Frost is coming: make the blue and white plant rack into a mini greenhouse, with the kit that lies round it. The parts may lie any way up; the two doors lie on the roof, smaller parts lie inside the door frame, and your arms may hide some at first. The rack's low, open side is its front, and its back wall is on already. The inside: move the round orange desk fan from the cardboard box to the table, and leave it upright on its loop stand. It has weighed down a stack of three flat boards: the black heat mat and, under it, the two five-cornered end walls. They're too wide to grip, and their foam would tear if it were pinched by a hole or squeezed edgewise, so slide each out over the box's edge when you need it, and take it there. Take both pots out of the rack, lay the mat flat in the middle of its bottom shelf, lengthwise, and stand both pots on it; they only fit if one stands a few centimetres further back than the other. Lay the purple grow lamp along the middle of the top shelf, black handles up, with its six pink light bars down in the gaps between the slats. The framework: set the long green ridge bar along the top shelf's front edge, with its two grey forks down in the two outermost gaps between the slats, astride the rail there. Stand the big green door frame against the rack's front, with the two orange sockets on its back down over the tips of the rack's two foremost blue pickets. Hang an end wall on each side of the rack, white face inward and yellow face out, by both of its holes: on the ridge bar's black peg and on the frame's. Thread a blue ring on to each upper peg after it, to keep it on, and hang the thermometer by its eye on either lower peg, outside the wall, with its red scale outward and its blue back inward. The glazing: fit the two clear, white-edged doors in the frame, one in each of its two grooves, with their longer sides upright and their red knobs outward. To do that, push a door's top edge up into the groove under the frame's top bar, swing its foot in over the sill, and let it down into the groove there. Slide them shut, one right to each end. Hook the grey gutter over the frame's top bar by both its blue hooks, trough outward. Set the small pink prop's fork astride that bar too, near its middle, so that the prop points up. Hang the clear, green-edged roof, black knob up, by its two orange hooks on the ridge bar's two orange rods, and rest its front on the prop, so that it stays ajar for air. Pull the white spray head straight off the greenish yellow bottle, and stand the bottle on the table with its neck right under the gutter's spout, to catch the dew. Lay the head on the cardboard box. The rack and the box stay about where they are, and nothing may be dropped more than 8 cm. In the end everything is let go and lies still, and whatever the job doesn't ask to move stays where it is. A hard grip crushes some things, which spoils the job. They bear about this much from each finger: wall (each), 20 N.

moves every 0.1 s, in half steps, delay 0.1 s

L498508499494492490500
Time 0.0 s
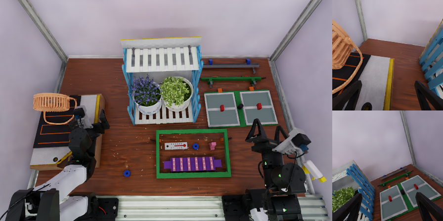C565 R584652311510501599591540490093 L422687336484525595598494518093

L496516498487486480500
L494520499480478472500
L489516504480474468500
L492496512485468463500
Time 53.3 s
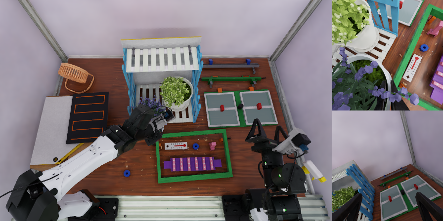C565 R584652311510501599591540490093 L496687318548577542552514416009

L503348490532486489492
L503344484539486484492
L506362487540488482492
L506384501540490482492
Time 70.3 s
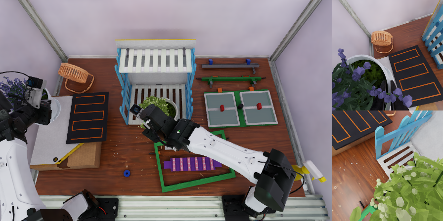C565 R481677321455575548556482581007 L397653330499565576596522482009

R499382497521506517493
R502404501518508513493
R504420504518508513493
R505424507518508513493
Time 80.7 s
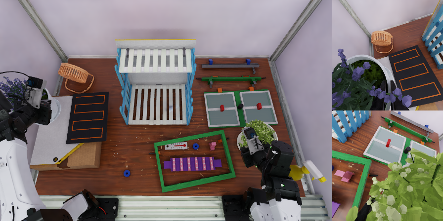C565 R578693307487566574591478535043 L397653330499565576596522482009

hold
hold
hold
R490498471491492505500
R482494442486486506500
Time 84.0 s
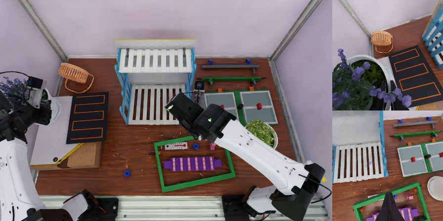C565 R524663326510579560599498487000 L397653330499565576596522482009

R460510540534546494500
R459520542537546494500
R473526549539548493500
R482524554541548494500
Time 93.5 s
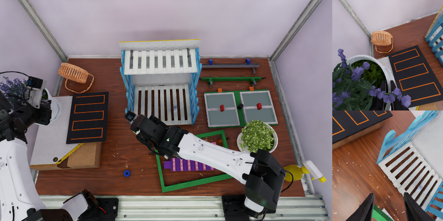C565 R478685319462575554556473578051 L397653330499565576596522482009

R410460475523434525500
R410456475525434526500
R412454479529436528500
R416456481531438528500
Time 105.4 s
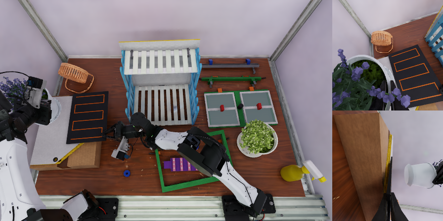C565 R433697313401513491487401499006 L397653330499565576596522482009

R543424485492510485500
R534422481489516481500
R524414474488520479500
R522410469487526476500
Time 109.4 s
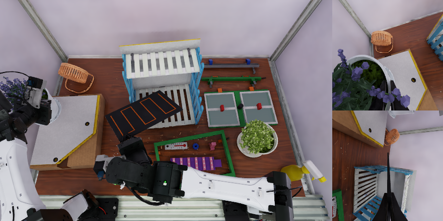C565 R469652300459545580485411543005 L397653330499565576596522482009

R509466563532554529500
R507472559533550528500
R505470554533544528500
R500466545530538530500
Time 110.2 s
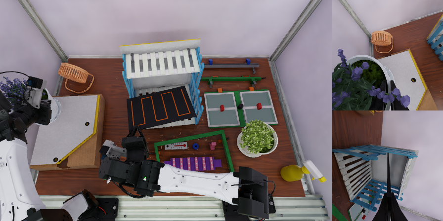C565 R475661310491529595488405528005 L397653330499565576596522482009

R485472522516514530500
R484476519515514528500
R484476519515512528500
R485474517514512529500
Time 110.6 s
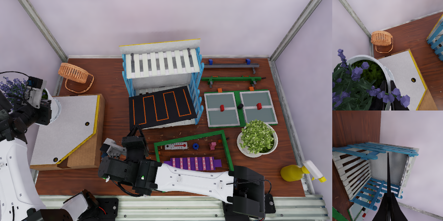C565 R475662311495527596488404526005 L397653330499565576596522482009

R485468517512510530500
R484466514512508530500
R484464514512508530500
R483464512513506529500
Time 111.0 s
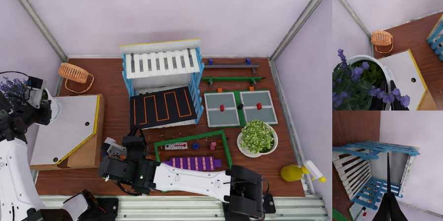C565 R475663312496526597488404525005 L397653330499565576596522482009

R483464512512506530500
R483466512511506528500
R485472508508504524500
R484478505505502521500
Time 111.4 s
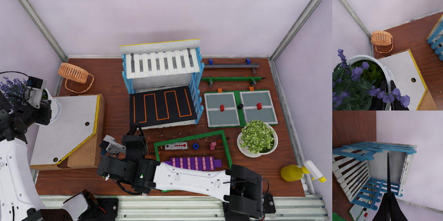C565 R475661313497523597493403522005 L397653330499565576596522482009

R485480504503500517500
R486484502502500514500
R488486501502500510500
R494492499501500507500
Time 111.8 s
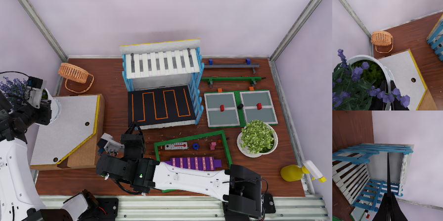C565 R474659314497521598499402521005 L397653330499565576596522482009

hold
hold
hold
R509506491
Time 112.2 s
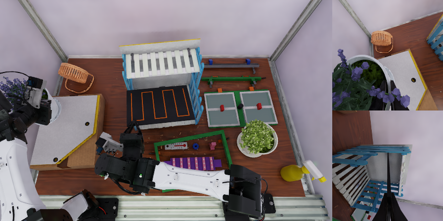C565 R473659314497520598501402520005 L397653330499565576596522482009

R518510486499500497500
R524514483
R529514483498502495500
R526504484
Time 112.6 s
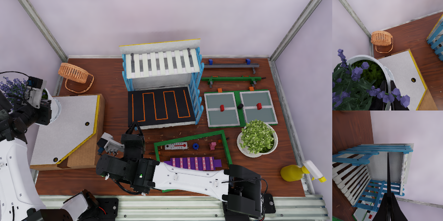C565 R474661314498520598501402520005 L397653330499565576596522482009

R524496483500502496500
R526496484
R529496481
R532498480501500494500
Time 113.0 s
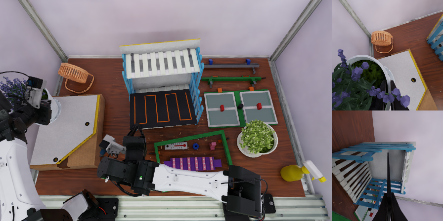C565 R475662312499521598501402521005 L397653330499565576596522482009

R529494483501500494500
R524486487
R522480491
R520480492
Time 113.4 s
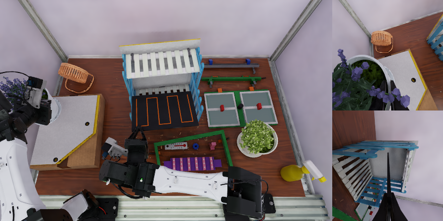C565 R477664311499521598499402521005 L397653330499565576596522482009

R520480492
R517482493
R511492496
R505502498
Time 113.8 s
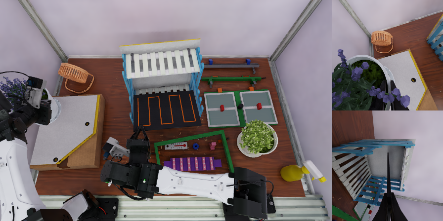C565 R479661310499520598500402520005 L397653330499565576596522482009

R500508500
R498508499
R497506501
R497506501
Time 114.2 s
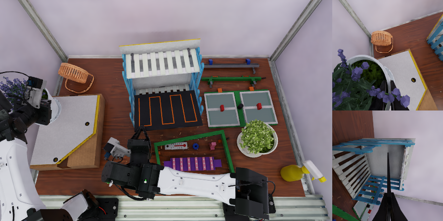C565 R479661310499520598499402520005 L397653330499565576596522482009

R497504501
R497506501
R497504501
R497504501
R497504501
R497504501
R497504501
R497504501
R497504501
R498504499
R498504499
R498504499
R498504499
R498504499
R492520512499500502500
R485536522501500507500
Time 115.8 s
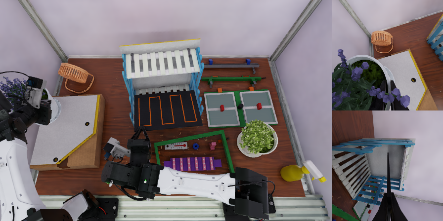C565 R479661310499520598499402520005 L397653330499565576596522482009

R482552531500500504500
R482560536
R481556547498498504500
R481552551497496505500
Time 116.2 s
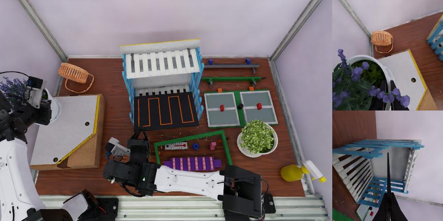C565 R478670313500520598498402520005 L397653330499565576596522482009

R482550556496494507500
R483548556498494508500
R484550555499494506500
R483548552499494506500
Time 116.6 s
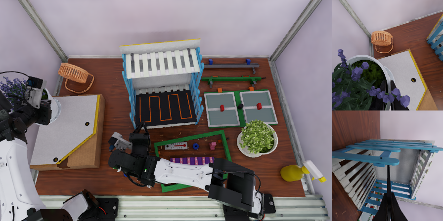C565 R477680321501521598497402521005 L397653330499565576596522482009

R482548549499496506500
R483548547501496507500
R484548546501496507500
R485546544500496509500
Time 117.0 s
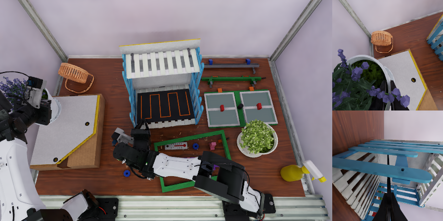C565 R477689329501521598496402521005 L397653330499565576596522482009

R489542541500496509500
R488538539502496510500
R487520527502496510500
R487518522503496508500
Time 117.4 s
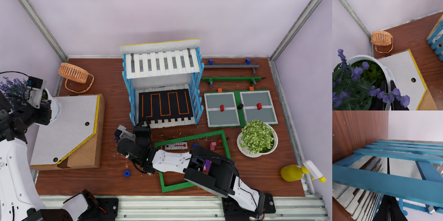C565 R477698334502521598496402521005 L397653330499565576596522482009

R488514521503496508500
R488514521503496508500
R490516520501496507500
R492512516501496507500
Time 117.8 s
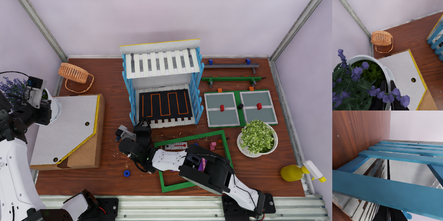C565 R476702336502520598496402520005 L397653330499565576596522482009

R491508513502496505500
R491508513
R494512513498496504500
R496514513
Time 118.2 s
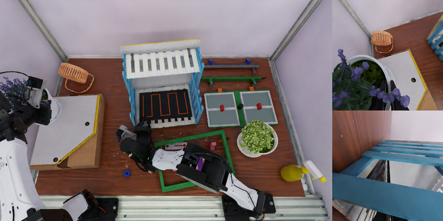C565 R476704337502520598496402520005 L397653330499565576596522482009

R494508513
R493506510
R491502509
R492502507
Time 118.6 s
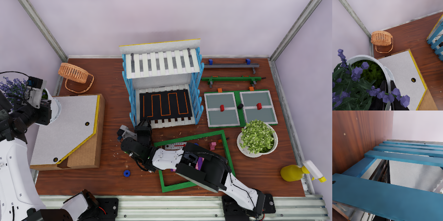C565 R477706338502520598496402520005 L397653330499565576596522482009

R492502507
R492502507
R492502507
R493502505
R494500504
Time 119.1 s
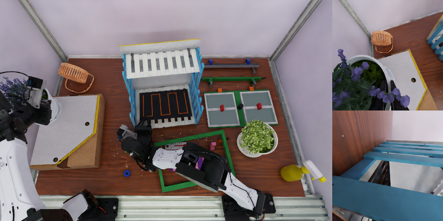C565 R476706338501520598497402520005 L397653330499565576596522482009

R495502502
R496502500
hold
hold
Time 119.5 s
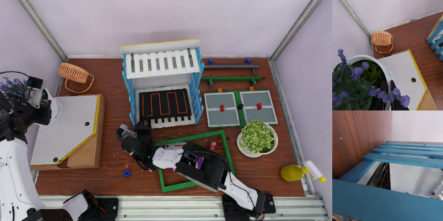C565 R476706339500520598498402520005 L397653330499565576596522482009

hold
R500500500501500498523
R500500500501500498523
R501498498501502498514
R503492499
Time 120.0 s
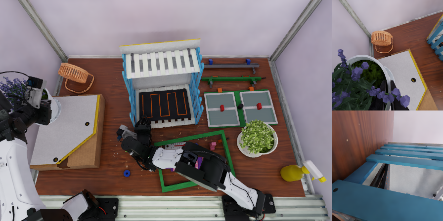C565 R476707339499521598497402521026 L397653330499565576596522482009

R503490499
R502490501
R503490499
R502490501
R504492500
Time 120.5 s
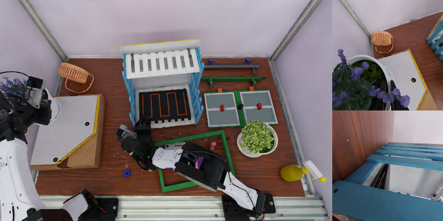C565 R475707339499521598497402521027 L397653330499565576596522482009

R504492502
R502494501
R500494500
R500494500
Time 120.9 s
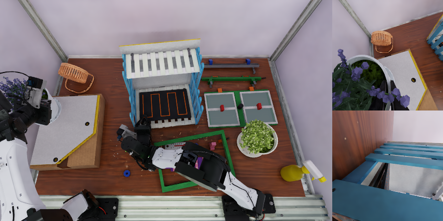C565 R476707339500521598497402521027 L397653330499565576596522482009

R500494500
R500496500
R500496500
R500496500
R498496499
R498496499
R500496500
R500496500
R500496500
R500496500
hold
hold
R498496499
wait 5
R504510496490500497500
R509524491479500494500
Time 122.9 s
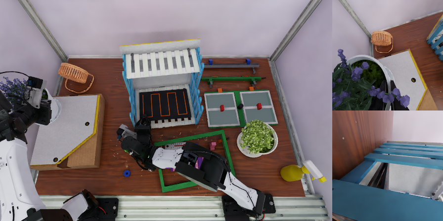C565 R476706339501521598497402521027 L397653330499565576596522482009

R512538488469500491500
R510546485464498491500
R508544484459498493500
R509538487454498493500
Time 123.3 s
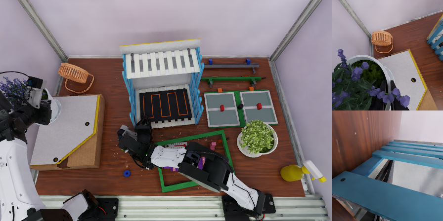C565 R477708337502532595493405532027 L397653330499565576596522482009

R509526487455500496500
R512520484455502496500
R517508466462504495500
R518500451470504492500
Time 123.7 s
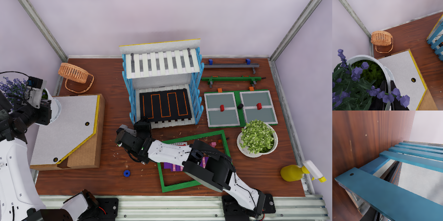C565 R477709336502548588493412548027 L397653330499565576596522482009

R523472444480502490500
R521446444487502491500
R512424444492500494500
R507414450493500496500
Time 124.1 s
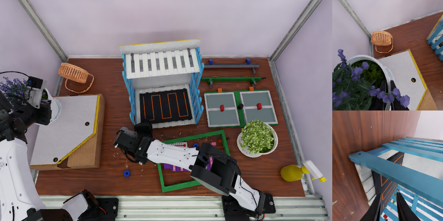C565 R479702330505554584491417554027 L397653330499565576596522482009

R502410456497500501500
R497410461498500504500
R501446471
R506478483
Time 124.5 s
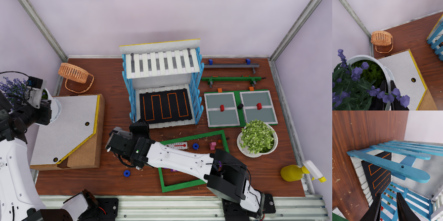C565 R476685324500554584495416554027 L397653330499565576596522482009

R513508491497502492500
R513520495498502490500
R508518497497502492500
R508518497498502495500
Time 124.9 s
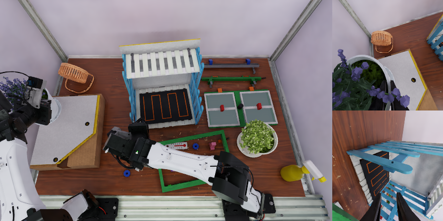C565 R477682323500555584495416555027 L397653330499565576596522482009

R504516497
R500514500
R500514500
R498514499
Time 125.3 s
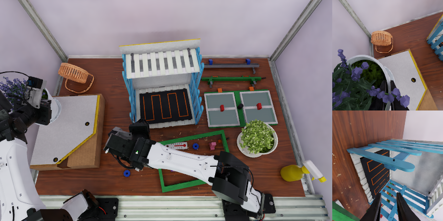C565 R478682322502555584494417555027 L397653330499565576596522482009

R498514499
R498514499
R498512499
R500508500
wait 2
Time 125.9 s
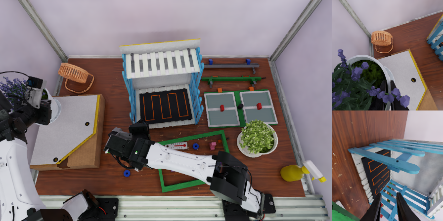C565 R477683322502555583494417555027 L397653330499565576596522482009

hold
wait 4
R522500495484498501517
R546502492466496501517
R570494485453494506509
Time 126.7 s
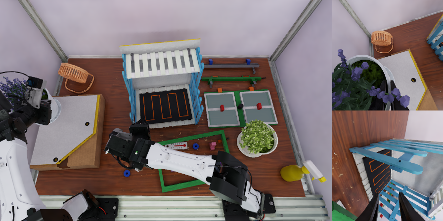C565 R478684322502555583493417555034 L397653330499565576596522482009

R586470484447494512500
R589448482450496520500
R585446477454496522500
R576458473459494520500
